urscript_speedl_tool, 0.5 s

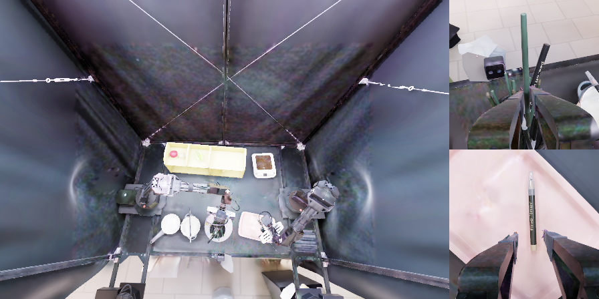R 257 1199 59, -24 90 37, 84 1 54, 22. L -22 1067 41, -23 49 -84, -97 -8 22, 5. Camera 1248, 2 90 44, 100 -2 0

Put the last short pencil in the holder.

speedl(in_tool([0.001, 0.000, 0.000, 0.00, 0.00, 0.00]), a=5) # right
rq_move(158) # right
speedl(in_tool([-0.001, 0.000, 0.000, 0.00, 0.01, 0.00]), a=5) # left
rq_move(255) # left
